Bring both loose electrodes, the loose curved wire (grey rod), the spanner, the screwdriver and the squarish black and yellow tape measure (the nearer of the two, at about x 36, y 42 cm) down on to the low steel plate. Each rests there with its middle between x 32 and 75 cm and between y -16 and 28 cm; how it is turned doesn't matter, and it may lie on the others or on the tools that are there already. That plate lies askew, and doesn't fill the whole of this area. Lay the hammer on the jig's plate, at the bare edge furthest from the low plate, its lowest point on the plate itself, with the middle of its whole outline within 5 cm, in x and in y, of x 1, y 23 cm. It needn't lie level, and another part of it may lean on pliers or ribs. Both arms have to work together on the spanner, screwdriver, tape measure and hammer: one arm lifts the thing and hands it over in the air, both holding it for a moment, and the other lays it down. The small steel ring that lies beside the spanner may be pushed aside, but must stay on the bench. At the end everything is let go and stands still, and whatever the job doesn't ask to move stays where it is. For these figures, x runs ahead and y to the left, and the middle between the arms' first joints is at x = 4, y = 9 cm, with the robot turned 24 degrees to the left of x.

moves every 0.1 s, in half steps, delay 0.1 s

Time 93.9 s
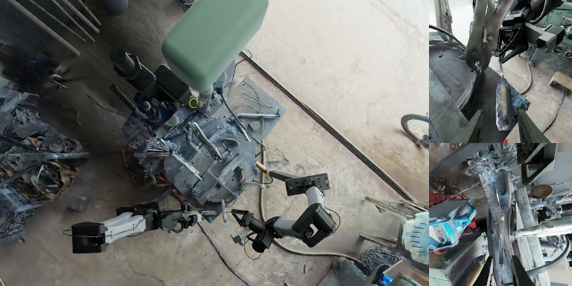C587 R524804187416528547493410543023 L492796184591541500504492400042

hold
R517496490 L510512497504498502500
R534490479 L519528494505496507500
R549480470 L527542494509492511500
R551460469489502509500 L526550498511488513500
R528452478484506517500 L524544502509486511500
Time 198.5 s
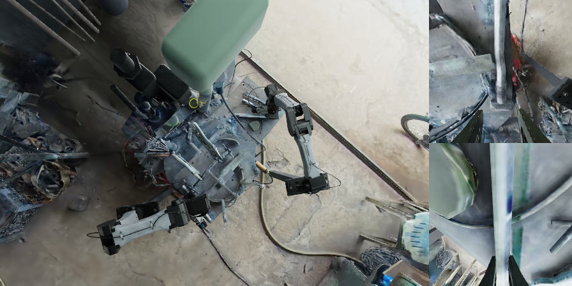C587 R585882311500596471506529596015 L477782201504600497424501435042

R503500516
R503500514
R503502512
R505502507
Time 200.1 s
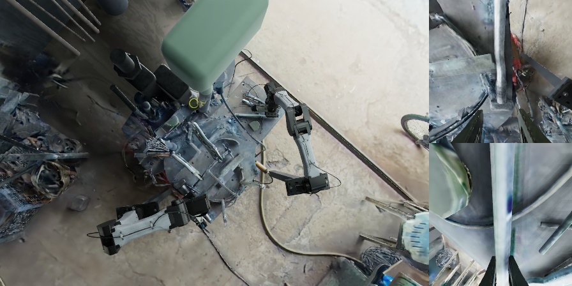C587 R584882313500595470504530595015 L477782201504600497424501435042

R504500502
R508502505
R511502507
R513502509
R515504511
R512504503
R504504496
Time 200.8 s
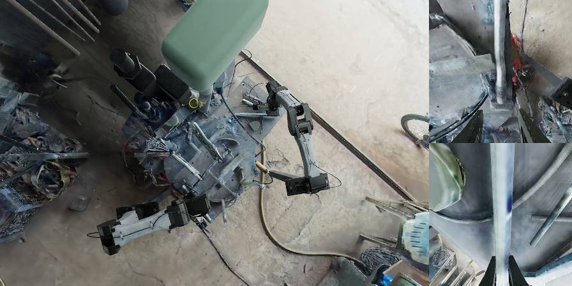C587 R586882315498596472504528596015 L477782201504600497424501435042

R501504492
R501504492
R501504492498500496516
R501504492498500496516
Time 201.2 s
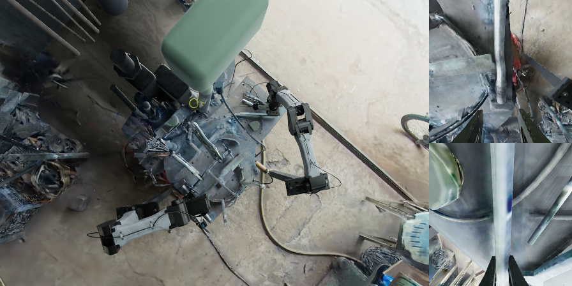C587 R586882315498596472503528596017 L477782201504600497424501435042

R501502492498502496512
R501502492
R499500494
R499500494
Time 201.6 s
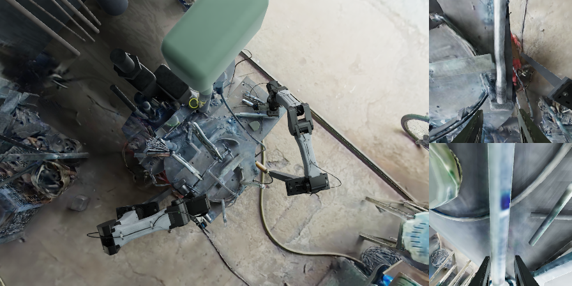C587 R587883315499596472503528596029 L477782201504600497424501435042

R499500494
R499500494
R499500494
R499500494
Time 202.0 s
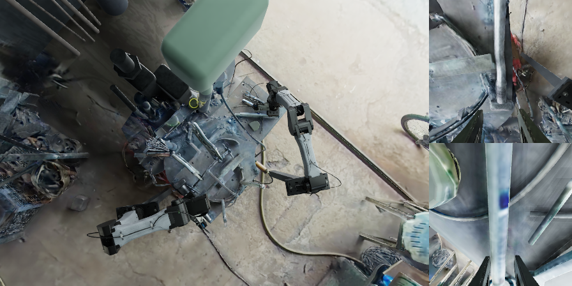C587 R587883315499596472504528596029 L477782201504600497424501435042

R501500494
R500500496
hold
hold
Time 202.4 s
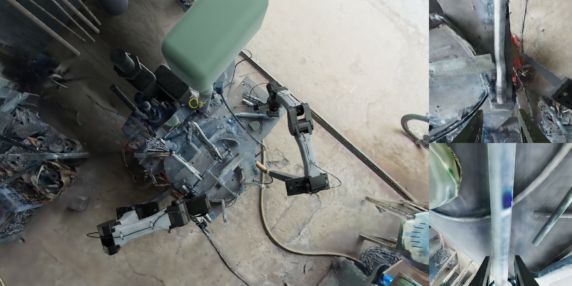C587 R587883314500596471505529596029 L477782201504600497424501435042

hold
R500492502
R500488500
R500478504
R497468514504500502500
R493450528510500503500
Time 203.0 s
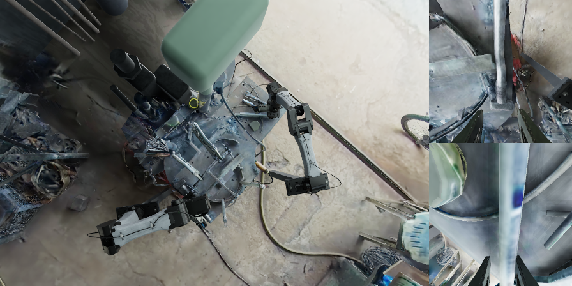C587 R588884312500595469505531595029 L477782201504600497424501435042

R493436535512500503500
R488408539516500505500
R486390541518498506500
R485366529518498506500
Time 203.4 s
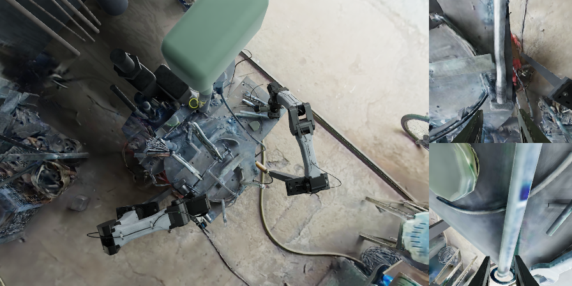C587 R588876312500595470505530595029 L477782201504600497424501435042

R484352517518496506500
R486356503516496505500
R484368495516494505500
R484410499514494503500
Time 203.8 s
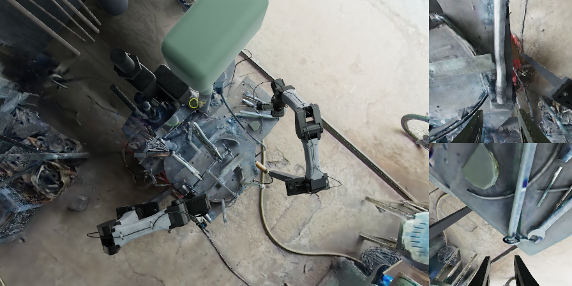C587 R588856311499597475504525597029 L477782201504600497424501435042

R484448505510494503500
R487472507506496503500
R491480507
R491478511506498503500
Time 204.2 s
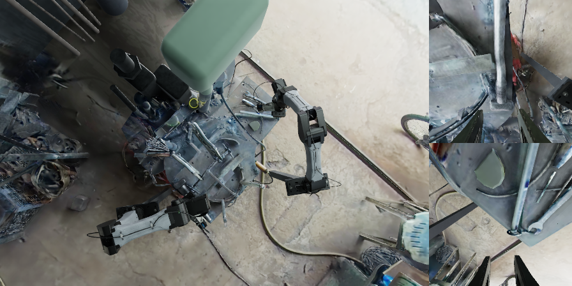C587 R587852310499597476503524597029 L477782201504600497424501435042

R491478511506498503500
R491480511506498503500
R491482509
R493488505
R498494502
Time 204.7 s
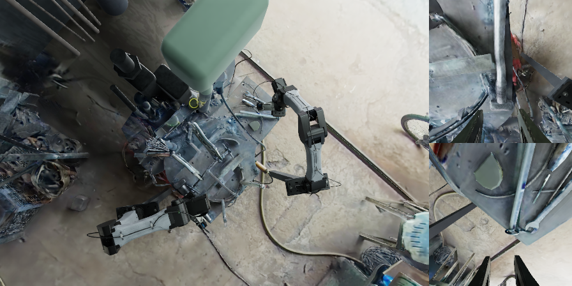C587 R586850311498598479503521598029 L477782201504600497424501435042

hold
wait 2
R498528504500504500507
R497552508502508500507
R495592508502516500508
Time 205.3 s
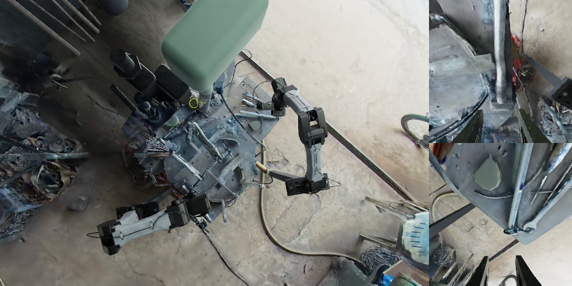C587 R585850313497598481503519598034 L477782201504600497424501435042

R498630498496522500505
R501646486490524499500
R501638490492524499500
R496604498496520502500
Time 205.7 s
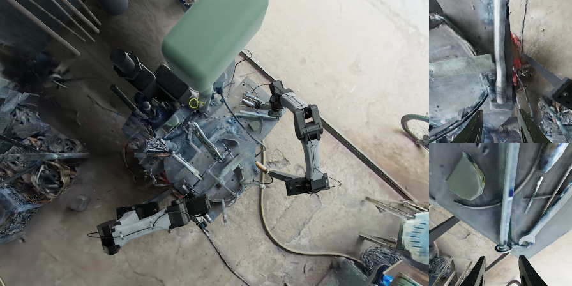C587 R585868314496599484511517598040 L477782201504600497424501435042

R494578501498516502500
R494564495496512502500
R495562491496508502500
R495562486494506501500
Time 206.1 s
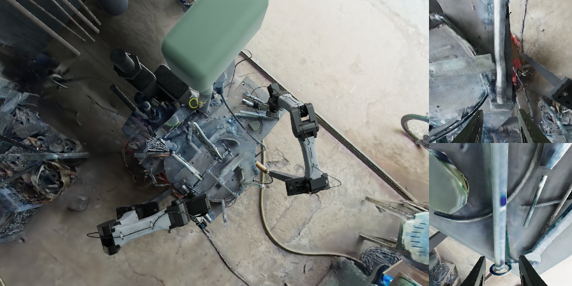C587 R585876315496599485516515598040 L477782201504600497424501435042

R495562484494504501500
R495550486494504501495
R495538488496504502495
R495530489496504502492
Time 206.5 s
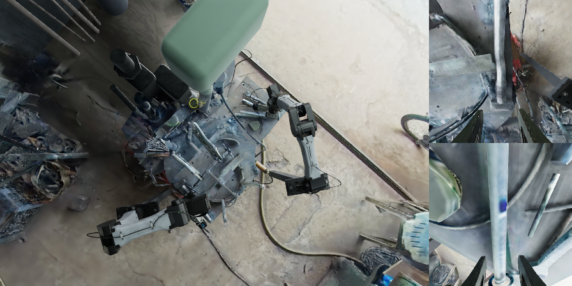C587 R585880314496599485517516597036 L477782201504600497424501435042

R495530489496502502494
R495530488496502502473
R497530488496502502476
R499526488494502501490
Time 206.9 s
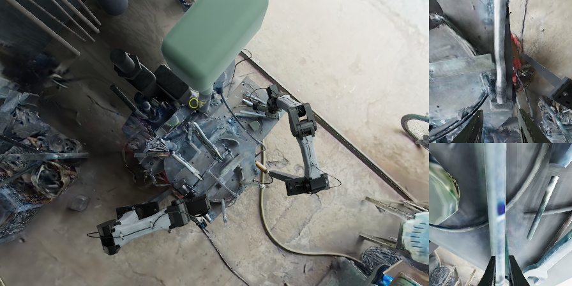C587 R584881314495599485517516597004 L477782201504600497424501435042

R499518492
R501516488
R504512482
R505510484
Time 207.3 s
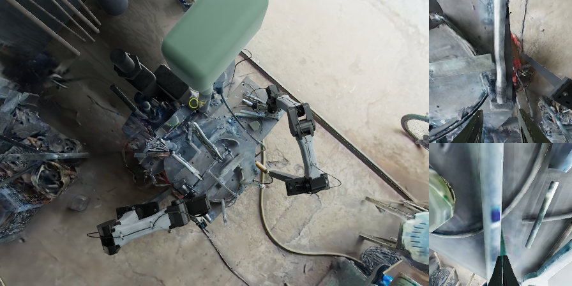C587 R584883314494599484518517597003 L477782201504600497424501435042

R503502490
R500496500
R500494502
R500494502
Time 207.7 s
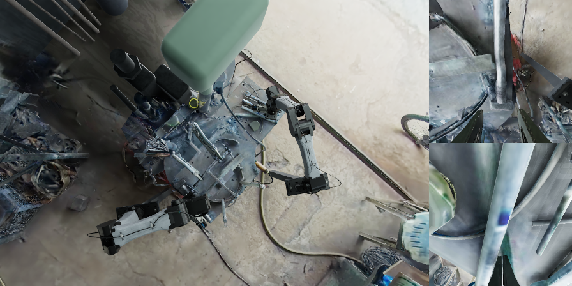C587 R584885313495598483518518597003 L477782201504600497424501435042

R500494502
R500494502
R500494504
R499492506
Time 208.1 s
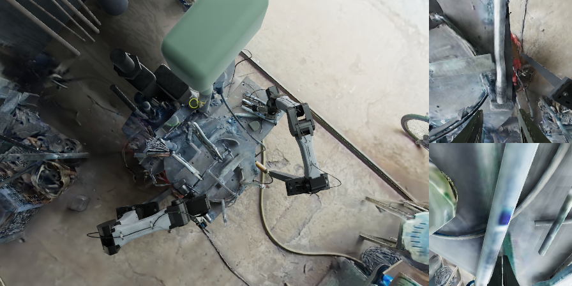C587 R584885312495598482518518597003 L477782201504600497424501435042

R499492506
R499492508
R499492508
R499492508
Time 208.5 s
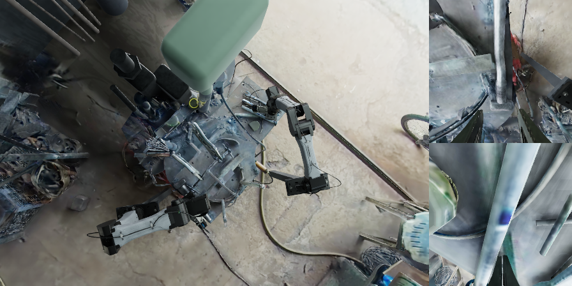C587 R584885312495598482518519597003 L477782201504600497424501435042

R501482512504502500500
R503470516506502503500
R504452520508502503500
R506440525510504503500
R500442520512506501509
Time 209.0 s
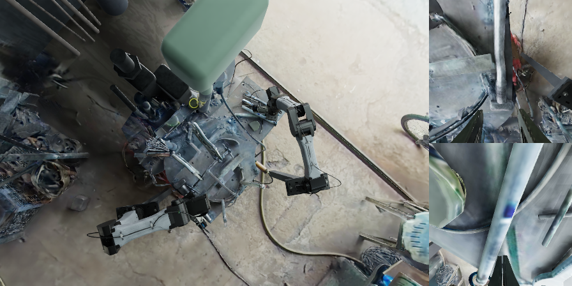C587 R584880312495598482518518597003 L477782201504600497424501435042

R497452514512510501509
R497468506512518497521
R498480498512524495517
R499488494515528493518
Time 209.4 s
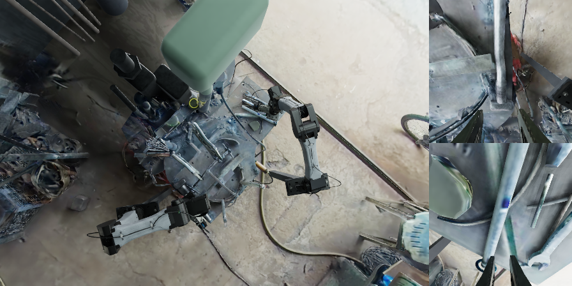C587 R584875312493599489524513596027 L477782201504600497424501435042

R497492492517530492511
R497496494515530491505
R500498496513528491500
R502500502513524491500
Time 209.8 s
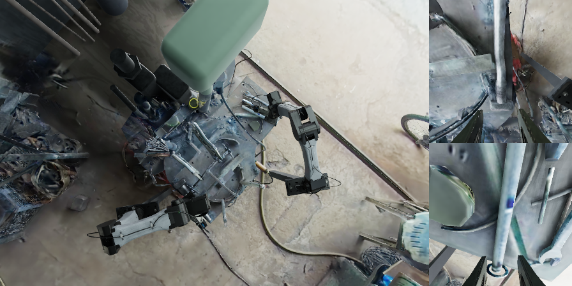C587 R583876309494600495535507594037 L477782201504600497424501435042

R503500506511518493500
R503496512509512493500
R503492516509508495500
R502490518509504495500
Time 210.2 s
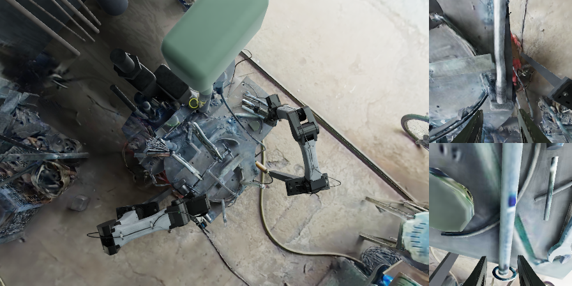C587 R583877307496600498543504590037 L477782201504600497424501435042

R503490516506504497500
R501490516506502497500
R501490516506502497500
R501490516506500497500
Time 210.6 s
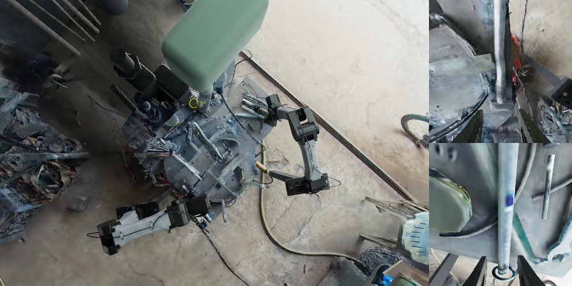C587 R584877308496600499544503590037 L477782201504600497424501435042

R499492512
R499496510
R499498506
hold
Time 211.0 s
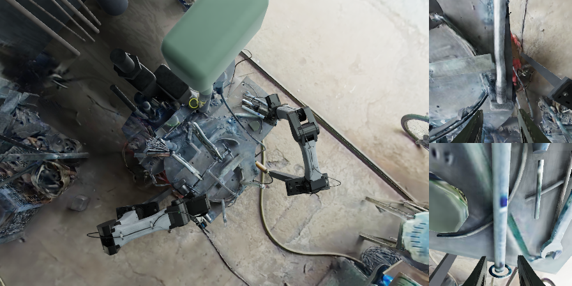C587 R583876309497600501543500590037 L477782201504600497424501435042

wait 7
R498508502
R498516500
R500526498498500500500
R501536490494500497500
R504546482492500497500
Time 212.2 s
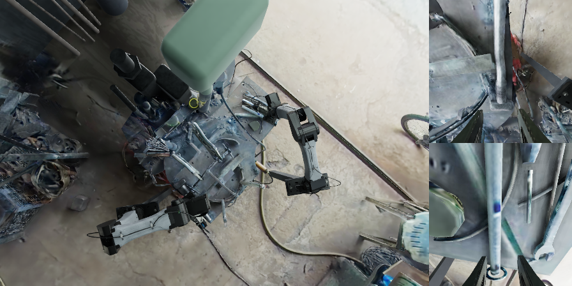C587 R582875313496600505544498590037 L477782201504600497424501435042

R509556471488500495500
R512560461486500495500
R509554465486500495500
R509548467488500497500
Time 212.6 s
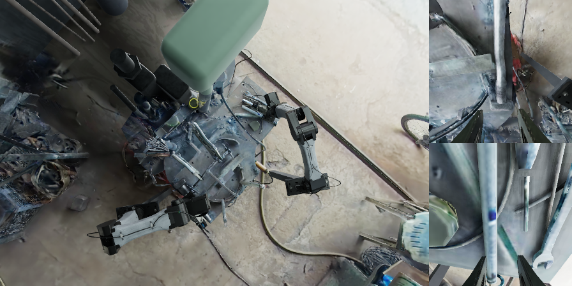C587 R582879313496600503543498590037 L477782201504600497424501435042

R509544469488500497500
R509540465488500495500
R511538465488500495500
R511536463488500495500
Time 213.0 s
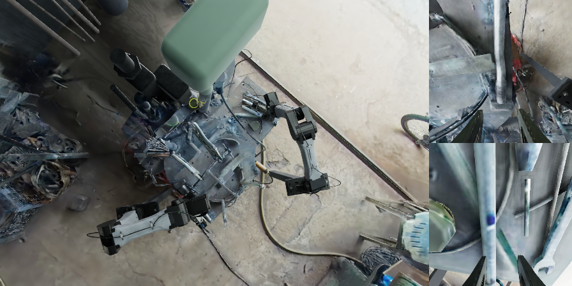C587 R581879314496600504543498590037 L477782201504600497424501435042

R511536463488500495500
R511536463488500497500
R511530467490500497500
R508518479494500497500
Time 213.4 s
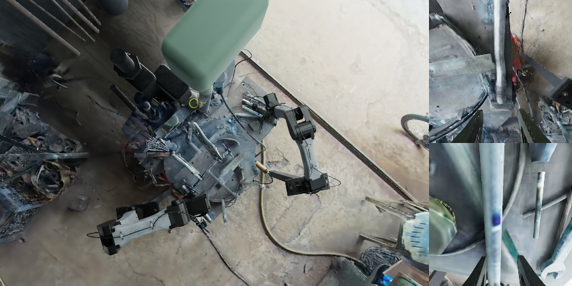C587 R582883310497600500543501590037 L477782201504600497424501435042

R505508488
R503504492
R503502492
R503504492
R503502494
R503502492
R503502494
R502502496
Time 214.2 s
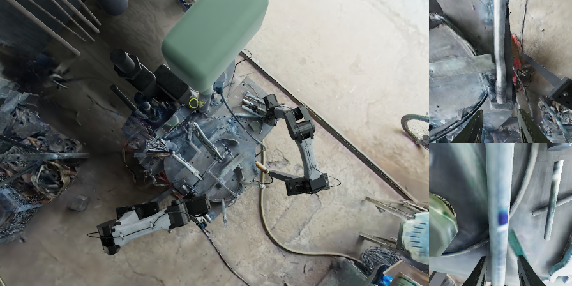C587 R583884309498600499543501590037 L477782201504600497424501435042

hold
hold
R500500500500500500469
R500500500500500500469
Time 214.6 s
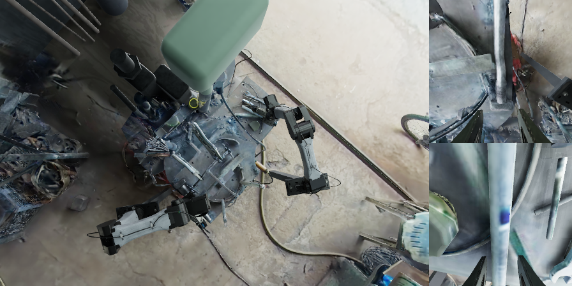C587 R583884309498600499543502590021 L477782201504600497424501435042

R500500500500500500486
R500500500500500500490
R500500502500500500490
R500500500500500500490
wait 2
R502500502500496500490
R502498504500492500490
R503498508500486500490
R503498512502480500490
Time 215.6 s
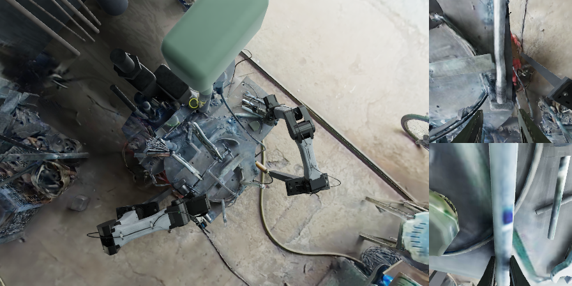C587 R583884309498600499542502591017 L477782201504600497424501435042

R505496516502476500490
R506496519502472500490
R504496520502470502490
R502496522502468502490
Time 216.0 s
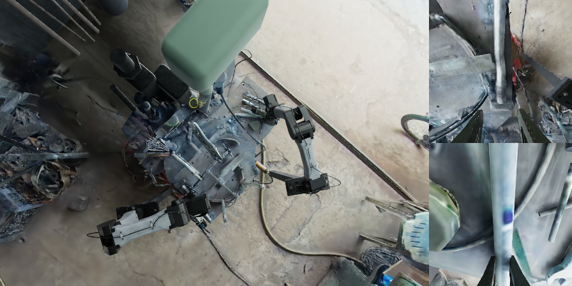C587 R583884309499600499533501594017 L476782201504600497424501435042

R504496524502468502490
R504498526502468502490
R504498526502470502490
R504498526504472504490
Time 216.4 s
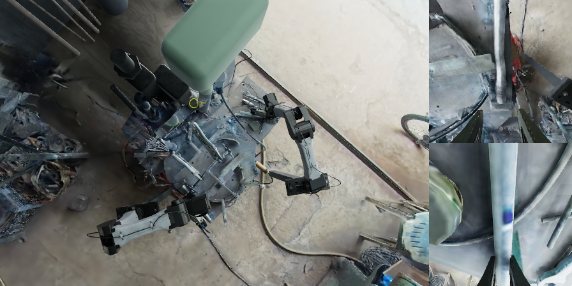C587 R583884310500600497517503598017 L476782201504600497424501435042

R504498526504474504490
R506498525504478504490
R504500522504482504490
R504500520502488504490
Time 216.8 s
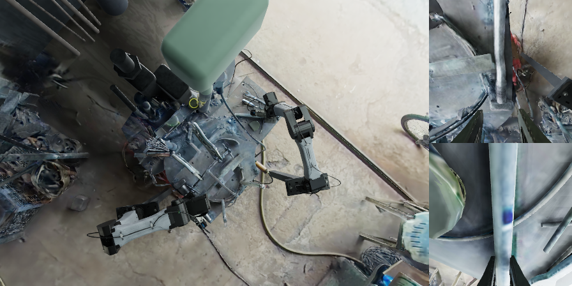C587 R583884312500600498506502600017 L476782201504600497424501435042

R504500518502492502490
R504500518502496504490
R504500518
R504500518
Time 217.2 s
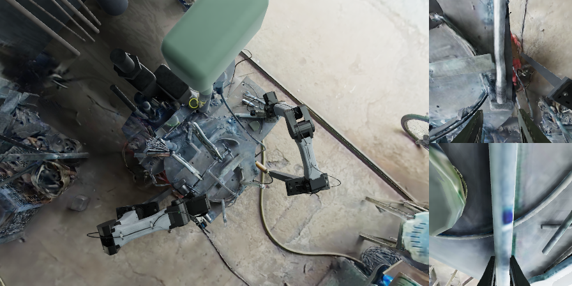C587 R583884312500600497503503600017 L476782201504600497424501435042

R505500514
R505500512
R505500512
R503500510
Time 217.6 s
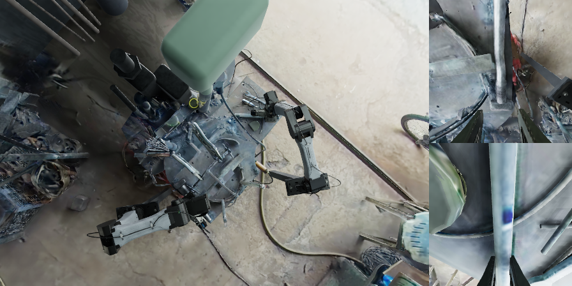C587 R583884312498600496503504600017 L476782201504600497424501435042

R503500508
R503500508
R503500508
R503500508
R503500508
R503500508
R503500508
R501500506
R501500506
R501500506
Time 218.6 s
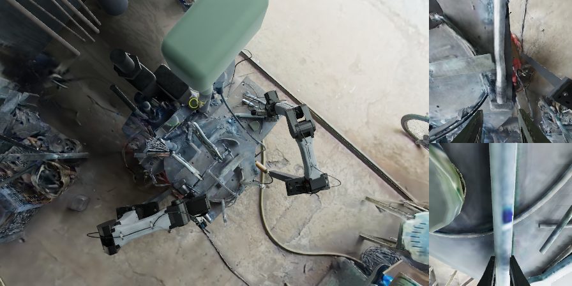C587 R583884313498600496502504600017 L476782201504600497424501435042

R501500506
R501500506
R501500506
R499500506
R500500504
R500500504
R500500504
R500500504
R500500504
R500500504
R500500504
R499502506
R501502508
R501502508
R501504508
R501504506
R499504506
R499504506502500498524
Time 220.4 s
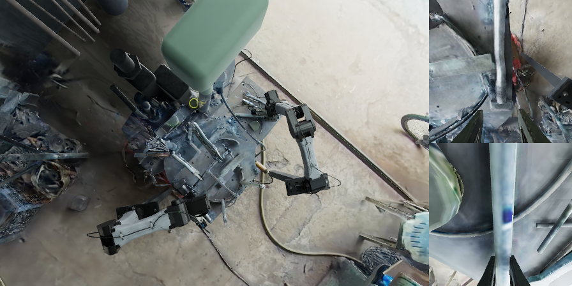C587 R583884313497600496502504600017 L476782201504600497424501435042

R499504506502500498524
R502502500500500498516
R497496490
R495496489
